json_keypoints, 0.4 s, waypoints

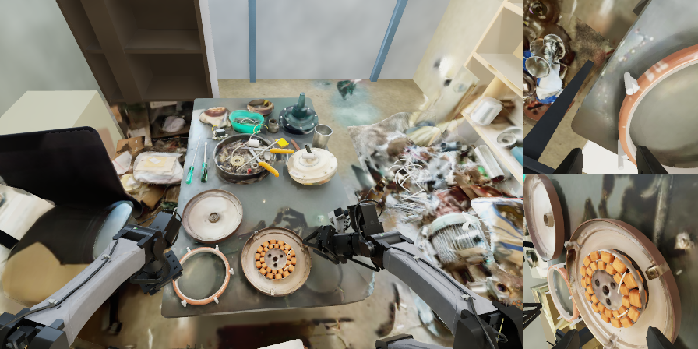R 286 -157 116, 32 64 -70, -21 -67 -71, 51. L 207 261 79, -2 5 -100, 59 -81 -5, 41. Camera -43 16 825, 65 -4 -76, -4 -100 2
{"right": {"points": [248.1, -234.7, 199.8, 293.9, -133.8, 141.6, 278.7, -181.2, 90.8]}, "left": {"points": [209.9, 254.9, 199.1, 225.2, 236.5, 77.6, 189.5, 285.8, 80.9]}}

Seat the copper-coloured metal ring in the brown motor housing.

{"right": {"points": [232.5, -284.1, 236.5, 290.8, -191.8, 175.3, 263.4, -234.7, 125.7]}, "left": {"points": [209.8, 250.3, 189.2, 224.6, 225.4, 68.9, 191.8, 276.2, 69.5]}}
